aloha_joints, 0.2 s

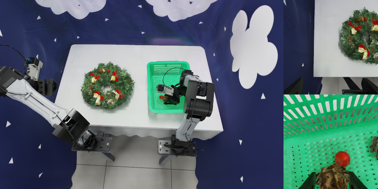R joints -7 104 56 -47 -31 -92, 284 -176 22, -1 52 -85, 99 -10 -7, 52. L joints 61 76 95 -92 29 57, 186 397 307, 55 -1 -83, 0 -100 1, 92. Camera -171 -43 953, 46 2 -89, 4 -100 1
[1.067, 1.335, 1.662, -1.598, 0.511, 0.987, 1.00, -0.115, 1.813, 0.978, -0.815, -0.545, -1.599, 0.56]

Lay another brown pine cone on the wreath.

[1.067, 1.335, 1.662, -1.598, 0.511, 0.987, 1.00, -0.115, 1.812, 0.977, -0.816, -0.556, -1.602, 0.57]
